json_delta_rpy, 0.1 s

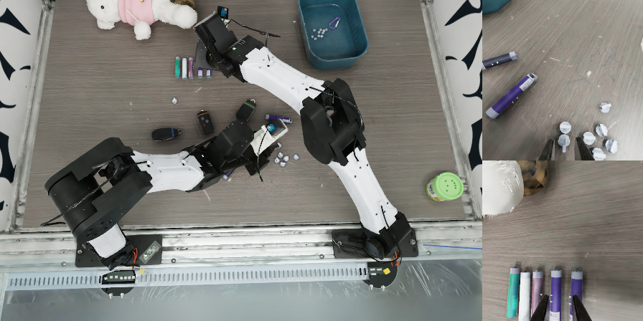R 499 88 53, 56 31 -77, 1 -93 -36, 20. L 244 -68 44, 38 -72 -58, -88 -47 0, 19. Camera -44 26 861, 29 -2 -96, -3 -100 1

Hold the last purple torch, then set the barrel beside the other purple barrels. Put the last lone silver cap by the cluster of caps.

{"right": {"position": {"x": 0.1, "y": 0.1, "z": 3.6}, "rotation": {"roll": -0.8, "pitch": 0.1, "yaw": 1.1}}, "left": {"rotation": {"roll": -0.1, "pitch": -0.2, "yaw": 0.0}}}
